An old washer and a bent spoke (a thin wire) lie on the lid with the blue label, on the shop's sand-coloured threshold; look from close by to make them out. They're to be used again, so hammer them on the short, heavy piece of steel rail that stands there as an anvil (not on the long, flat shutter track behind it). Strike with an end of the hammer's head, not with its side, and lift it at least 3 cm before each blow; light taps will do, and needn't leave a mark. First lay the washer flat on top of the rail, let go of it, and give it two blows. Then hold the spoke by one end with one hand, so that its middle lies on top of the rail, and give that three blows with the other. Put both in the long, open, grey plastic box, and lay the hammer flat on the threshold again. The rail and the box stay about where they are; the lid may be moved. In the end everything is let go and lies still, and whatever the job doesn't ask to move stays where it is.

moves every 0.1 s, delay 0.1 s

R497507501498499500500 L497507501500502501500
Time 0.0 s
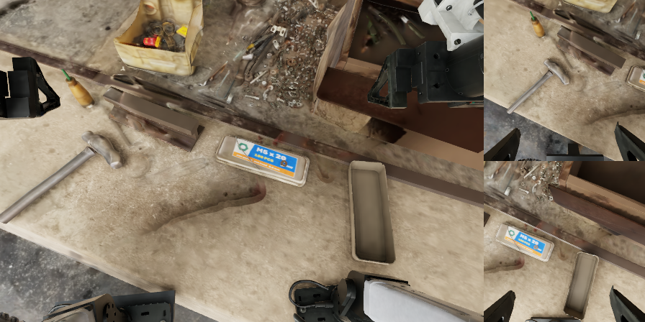C563 R560569313495588547600502508092 L430567304497587549599498510092

R493513502497499499500 L495514502500505503500
R484531504493497498487 L488530506500512506493
R478544508491495497487 L481541506500518509493
R473558508487495496482 L477555506500524512490
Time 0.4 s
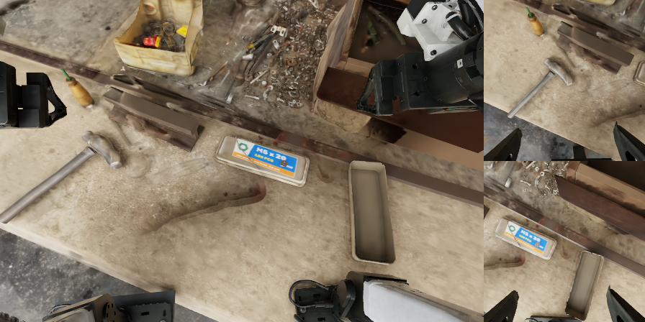C563 R556576313493591541599502512082 L428576306497588547600501505088

R470566510485495496488 L477562508499530514493
R469571510483495495482 L477565507499533515490
R469572509483496495488 L477566509499535515493
R469570509484496495483 L476569509497535514490
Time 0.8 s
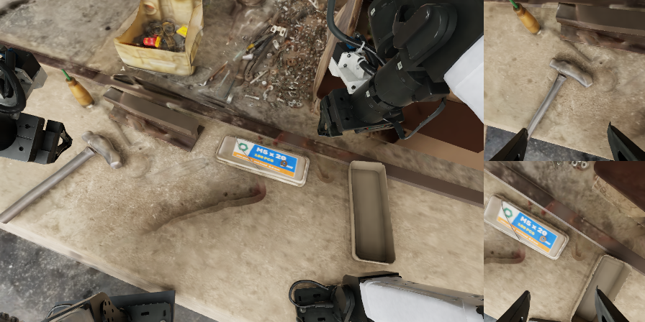C563 R545599316494597524598501522059 L419598308496588547597515480076

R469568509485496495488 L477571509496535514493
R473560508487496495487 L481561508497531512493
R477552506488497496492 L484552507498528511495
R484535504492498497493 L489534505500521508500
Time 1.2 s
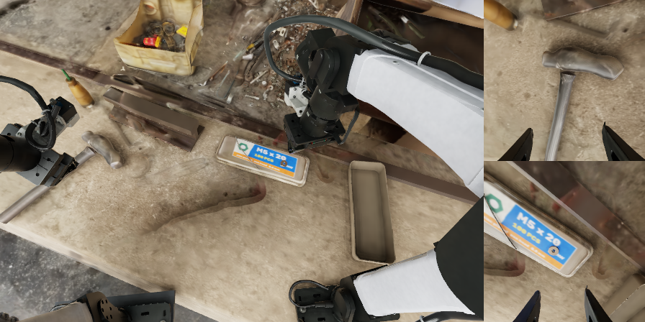C563 R535621319498600506596501529039 L410622311498590544583526451066

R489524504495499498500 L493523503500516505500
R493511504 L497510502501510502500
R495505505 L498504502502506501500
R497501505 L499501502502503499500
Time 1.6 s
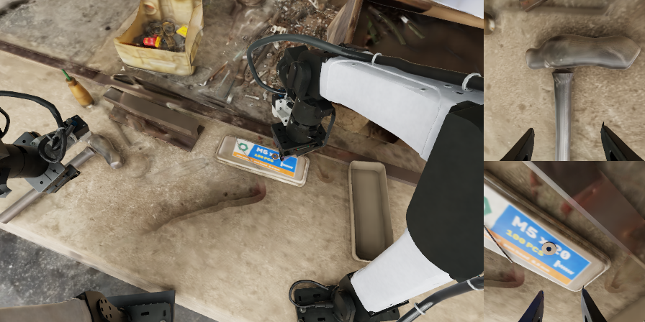C563 R532629318500600499595501531034 L408629311499591542573530438064

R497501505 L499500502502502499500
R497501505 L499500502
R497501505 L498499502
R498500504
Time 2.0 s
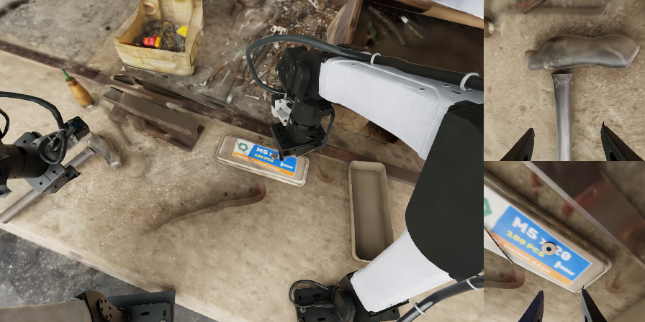C563 R531629319500600499595501531034 L408630312500590543572530437064

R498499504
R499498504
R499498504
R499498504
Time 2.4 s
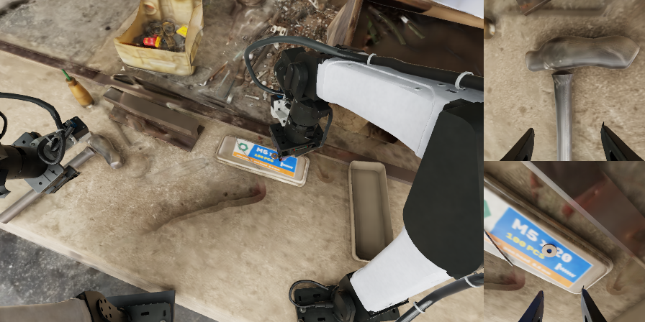C563 R531630319500600499595500531034 L408630312501590544572530437064

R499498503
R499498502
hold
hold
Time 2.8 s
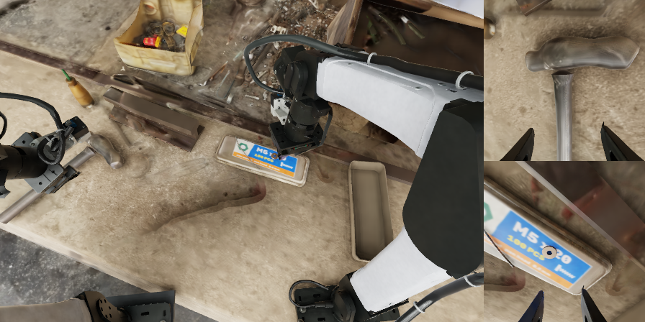C563 R531629320500600500595500531034 L408630312501590544572530437064

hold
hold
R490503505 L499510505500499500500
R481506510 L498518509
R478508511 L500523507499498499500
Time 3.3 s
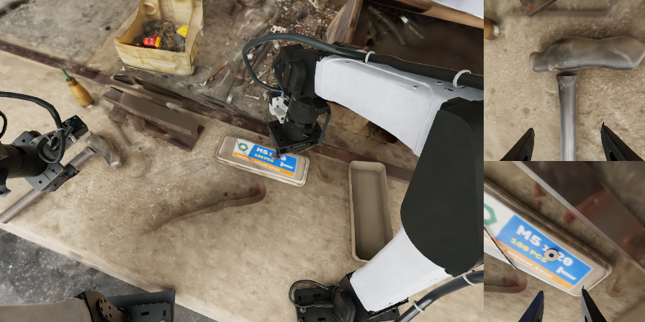C563 R528630321500600500595500532034 L406631314499589546571533438064

R487512507 L504523503498498498493
R495514505 L506520502497498498493
R500514502 L507517502497499498500
R502514498 L506514501497499499494
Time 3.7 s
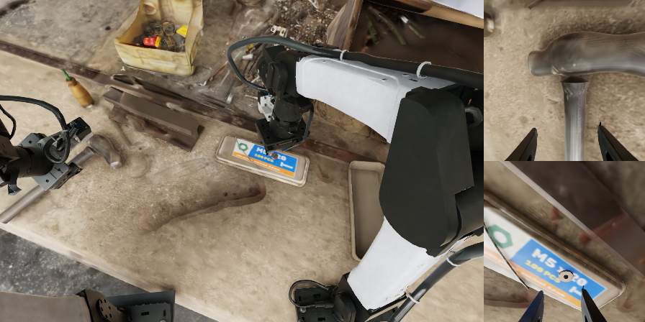C563 R524633324500600501595500531034 L405636316499589546572532439058

R503514495 L506511501498499500494
R505516492497501499500 L506510501
R506518490496501498500 L506511500497499499500
R507519488496500498500 L507512499497499499500
